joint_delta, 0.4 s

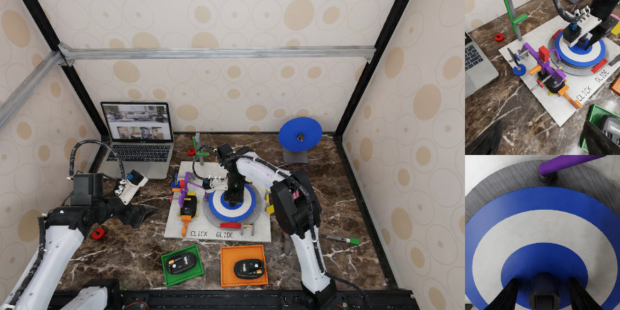R joints 34 124 100 -62 -4 -54, 352 -57 53, 0 9 -100, 100 -5 0, 55. L joints 1 55 46 -43 31 33, 257 221 190, 54 -51 -67, -69 -73 0, 90. Camera -135 -54 879, 65 0 -76, -1 -100 0

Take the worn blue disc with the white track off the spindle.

R500494506495496499445
